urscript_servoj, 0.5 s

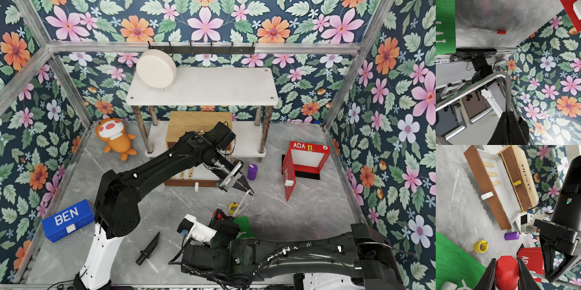R joints 85 77 51 -38 64 -2, 180 -48 198, 91 11 -39, 40 -40 82, 23. L joints -44 125 117 -57 59 -91, 250 -145 217, -44 -76 -48, 65 -64 41, 5. Camera -130 -44 883, 64 -1 -76, 0 -100 1
servoj([1.4769, 1.3353, 0.8986, -0.6698, 1.1179, -0.0428]) # right
rq_move(192) # right
servoj([-0.7747, 2.1837, 2.0500, -0.9905, 1.0213, -1.5838]) # left
rq_move(241) # left

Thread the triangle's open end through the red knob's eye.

servoj([1.4720, 1.3054, 0.9089, -0.6957, 1.1154, -0.0525]) # right
rq_move(220) # right
servoj([-0.7747, 2.1837, 2.0500, -0.9905, 1.0178, -1.5838]) # left
rq_move(255) # left
